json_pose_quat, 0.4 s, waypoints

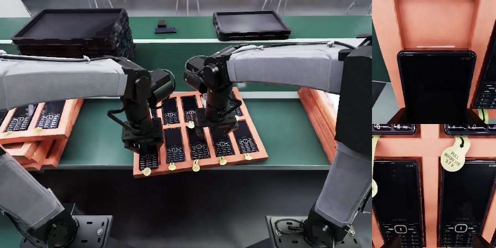R 259 -74 68, -1 -1 -100, 17 -99 1, 71. L 209 119 65, -10 -2 -99, 15 -99 0, 55. Camera -76 3 548, 61 1 -79, 0 -100 -1
{"right": {"position": [0.259, -0.074, 0.068], "rotation": [0.003, 0.996, 0.085, -0.003], "gripper": 0.071}, "left": {"position": [0.209, 0.119, 0.065], "rotation": [0.005, 0.996, 0.073, -0.052], "gripper": 0.055}}

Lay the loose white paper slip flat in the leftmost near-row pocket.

{"right": {"position": [0.260, -0.074, 0.068], "rotation": [0.003, 0.997, 0.083, -0.003], "gripper": 0.072}, "left": {"position": [0.221, 0.121, 0.054], "rotation": [0.004, 0.996, 0.072, -0.053], "gripper": 0.044}}
